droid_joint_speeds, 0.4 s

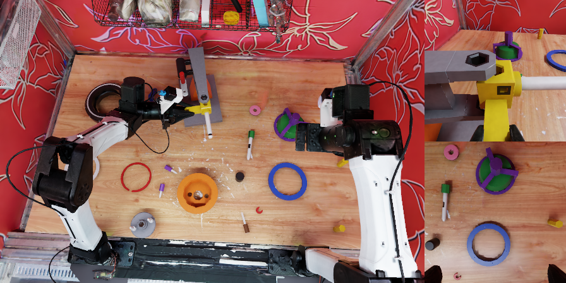R joints 3 83 92 -78 0 2, 306 -293 249, 37 0 -93, 0 -100 0, 93. L joints -12 116 70 12 62 31, 435 59 136, 20 -94 -26, -98 -20 -2, 20. Camera 24 -38 890, 38 2 -93, 5 -100 -1

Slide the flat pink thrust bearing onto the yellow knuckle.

[0.00, 0.00, 0.00, 0.00, 0.00, 0.00, 0.00, 0.02, 0.07, 0.10, -0.05, 0.01, 0.02, 1.00]
